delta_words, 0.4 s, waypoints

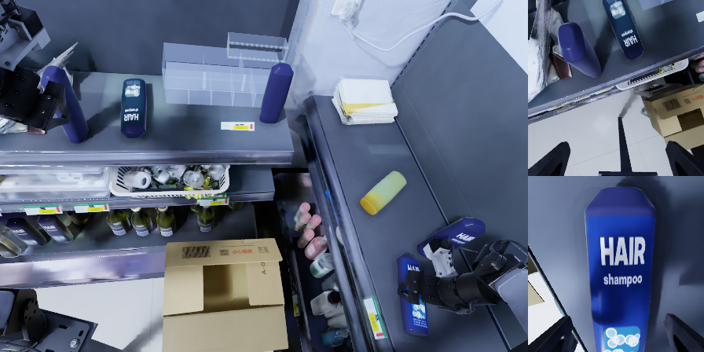R 501 649 157, -1 99 14, 99 3 -16, 87. L -285 389 344, 9 89 45, 98 0 -20, 92. Camera 698, 16 82 55, 98 -20 0

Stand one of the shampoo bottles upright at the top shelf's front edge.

R right 5 down 26 away 13 tipaway 2 cw 1 tipright 1 close 1
